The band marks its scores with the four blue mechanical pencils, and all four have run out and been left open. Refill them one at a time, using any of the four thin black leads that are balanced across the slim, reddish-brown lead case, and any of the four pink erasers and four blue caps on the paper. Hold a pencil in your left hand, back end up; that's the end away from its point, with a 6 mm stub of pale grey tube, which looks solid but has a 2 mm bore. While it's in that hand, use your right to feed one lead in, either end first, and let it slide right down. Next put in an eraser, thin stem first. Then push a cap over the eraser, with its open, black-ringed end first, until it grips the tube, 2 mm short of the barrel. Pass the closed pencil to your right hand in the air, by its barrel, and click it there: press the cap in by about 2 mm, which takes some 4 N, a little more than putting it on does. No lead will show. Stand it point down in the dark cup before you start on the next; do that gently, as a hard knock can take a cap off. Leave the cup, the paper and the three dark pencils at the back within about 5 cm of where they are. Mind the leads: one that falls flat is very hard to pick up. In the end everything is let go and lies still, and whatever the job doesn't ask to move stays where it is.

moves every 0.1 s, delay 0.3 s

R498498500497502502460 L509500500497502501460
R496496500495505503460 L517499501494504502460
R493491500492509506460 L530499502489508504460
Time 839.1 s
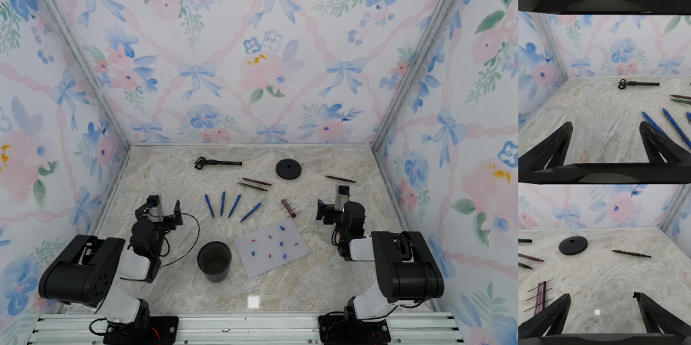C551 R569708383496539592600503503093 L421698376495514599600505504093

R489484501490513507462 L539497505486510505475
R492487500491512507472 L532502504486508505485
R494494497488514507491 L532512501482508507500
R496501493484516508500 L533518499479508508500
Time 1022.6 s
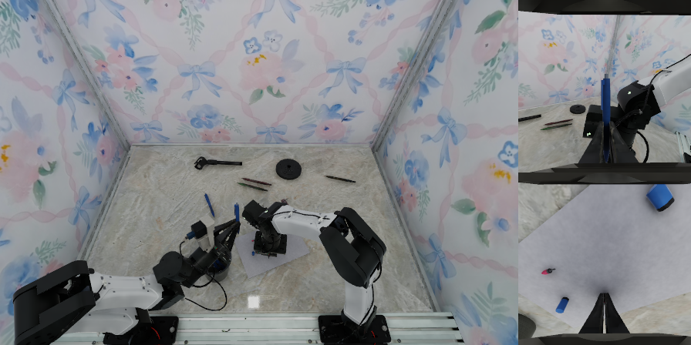C551 R511726340500600499599500487004 L487665339568477569567480428009

R503501499
R503493499
R503486499
R505475499504498501497
R505464501509495505497
R502450504517491510497
R500440507522489514497
R497437509524488515497
R495438510524487515497
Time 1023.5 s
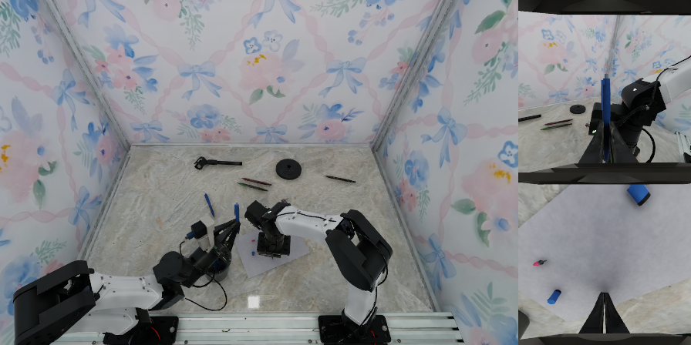C551 R516718338498600505600502491004 L487665339568477569567480428009

R492439511524486515497
R491439510525486515497
R489437509525486516497
R488435509526486516497
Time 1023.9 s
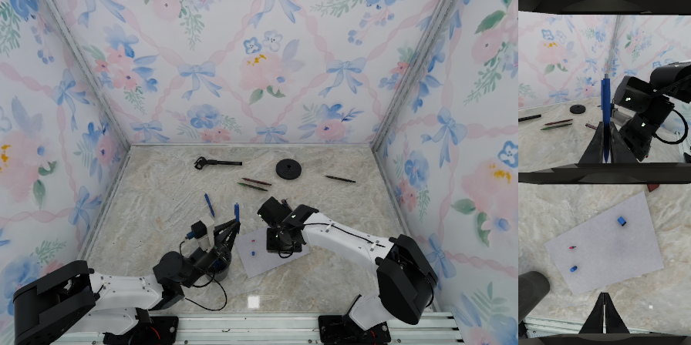C551 R518702338484596524599515504004 L487665339568477569567480428009

R486434510526486516497
R485433509526485517497
R483432509526485517497
R480430508527485518497
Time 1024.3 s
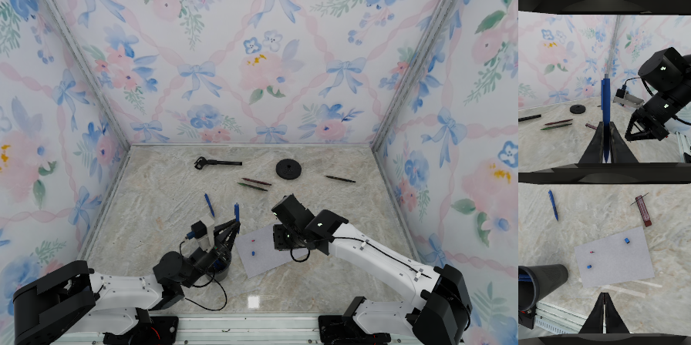C551 R518688339471587539595524519004 L487665339568477569567480428009

R476427507527485519497
R474424507528484520497
R470421507528484521497
R468417506529483521497
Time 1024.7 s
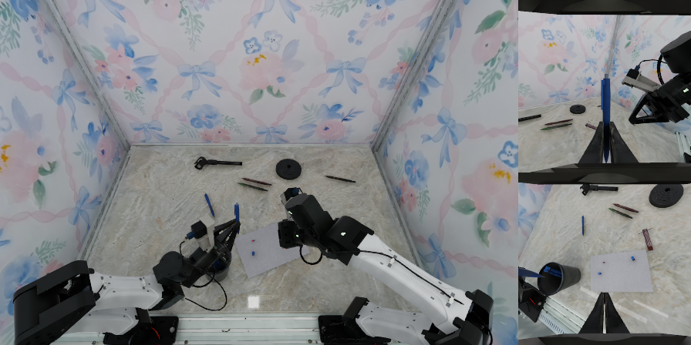C551 R516675340456574551589528536004 L487665339568477569567480428009

R473429505523487519497
R469426505524487520497
R465422504526486521497
R470429503523488519497
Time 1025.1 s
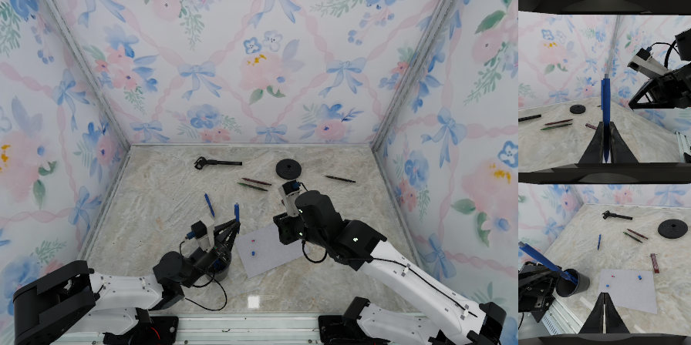C551 R511664341443560557581528552004 L487665339568477569567480428009

R466431504523488520497
R461434502524487520497
R457440502524487520497
R459446501522487519497
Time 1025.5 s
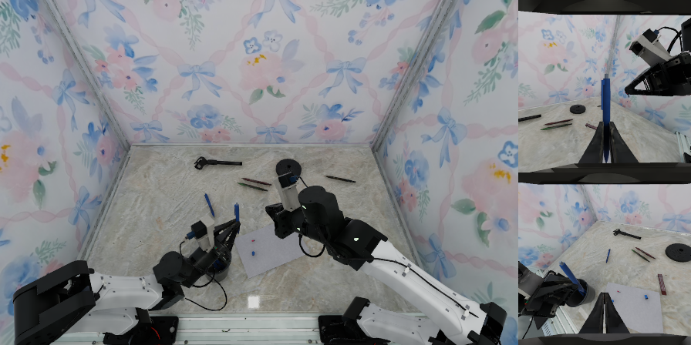C551 R506655344435547559575527561004 L487665339568477569567480428009

R470453499518490516497
R474457498516491515497
R477459496516491515497
R479462495514492514497
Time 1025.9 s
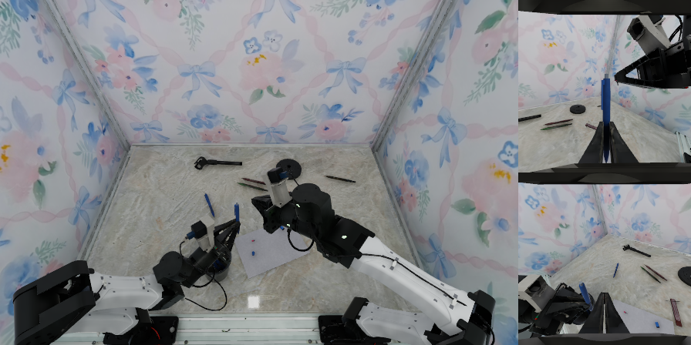C551 R496650347426533559567524570004 L487665339568477569567480428009

R482466493511493512497
R484467491510494512497
R485469489509495511497
R487471490508495510497
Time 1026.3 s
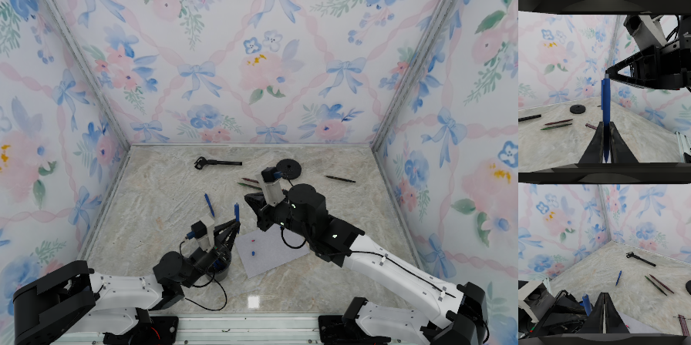C551 R492650348423527558564522574004 L487665339568477569567480428009

R488471491507496510497
R490471493507497510497
R490472492507497510497
R491472493507497509497
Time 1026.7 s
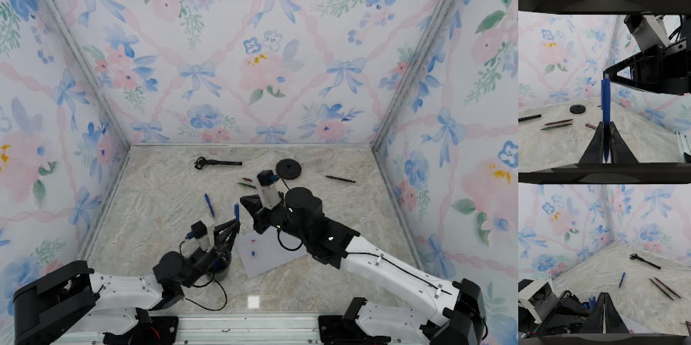C551 R490650346421525557561521576004 L487665339568477569567480428009

R492471494507497509497
R492469495507497509497
R493469494507497509497
R493470494506497509497
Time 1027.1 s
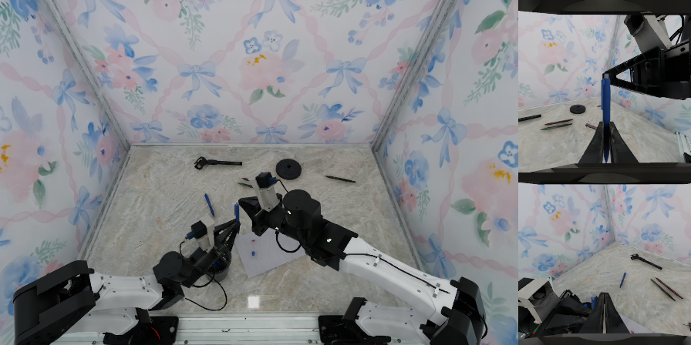C551 R489651345421525556561521576004 L487665339568477569567480428009

R493470494506497509497
R494471495506498509497
R496474496505498508497
R496477496504498507497 L500502500
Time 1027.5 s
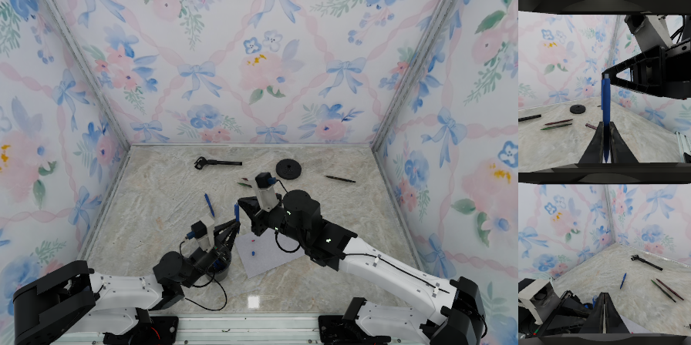C551 R488650345421523556561521577004 L487665339568476569567480428009

R498482497503498505497 L500503500
R499485497502498504497 L501504500
R500490498501499503497 L501504500
R502499499
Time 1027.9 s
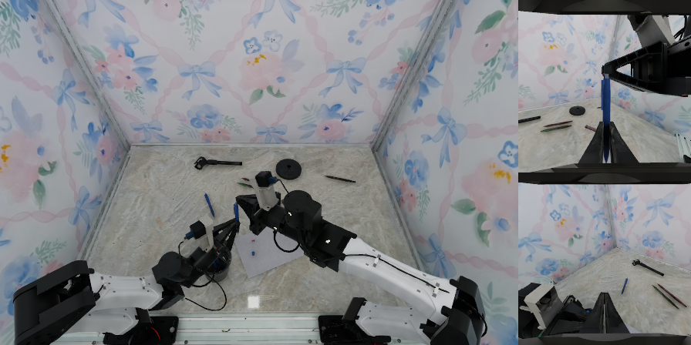C551 R487646345419517557559521578004 L487664339568475569566480428009

R501505501
R501508501498501498497
R501508501498501498497
R501508501498501498497
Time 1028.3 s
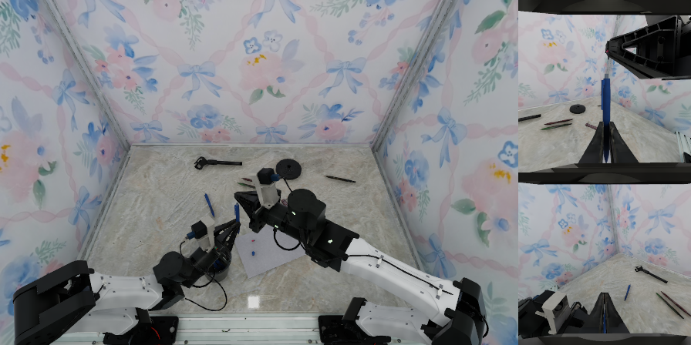C551 R487641344418512556557521579004 L488666339568477569567480428009

R501508501498501498497
R501507501
R500506501
R500505501
R500504501
R500503501
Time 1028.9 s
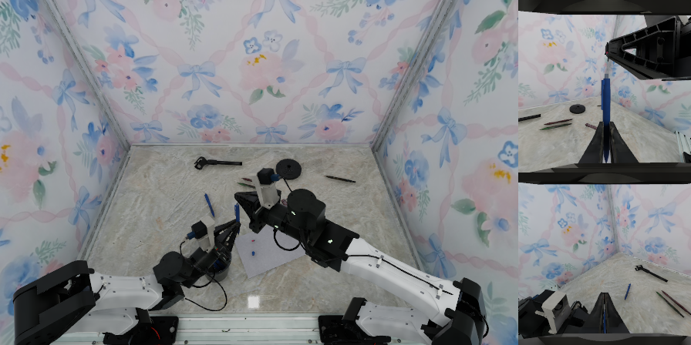C551 R487642344418514556557522579004 L488666339568477569567480428009

R500503501
R500502501
R500502501
R500502501
R500502500
R500502500
R500502500
R499502500
R499502500
hold
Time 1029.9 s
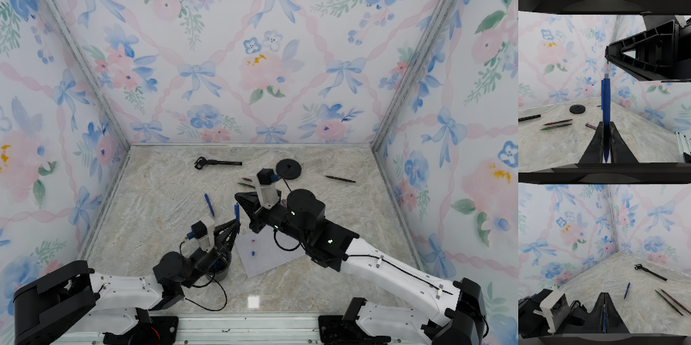C551 R487643344418515556558522579004 L488665339568477569567480428009

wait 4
R500502500500500499508
R500504500
R500506500
R500507500499500498500
R500505500
R500504500
